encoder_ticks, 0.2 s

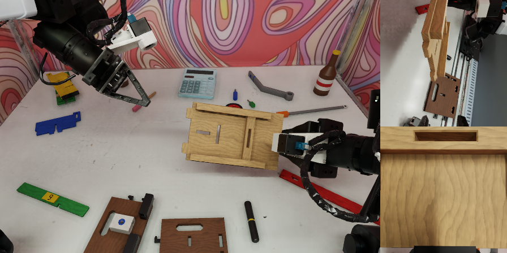R joints -6 35 19 -23 -40 -84, 224 -221 121, 65 57 -50, 68 -15 72, 40. L joints -23 95 88 -78 55 36, 232 60 232, -28 -78 -57, -76 -18 62, 24. Camera -127 -34 495, 74 2 -68, 0 -100 -3
1975,2452,2265,1784,1597,1087,40,1791,3134,3049,1163,2671,2458,24

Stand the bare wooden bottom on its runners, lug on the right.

1973,2445,2269,1808,1557,1077,0,1791,3134,3048,1163,2671,2458,24
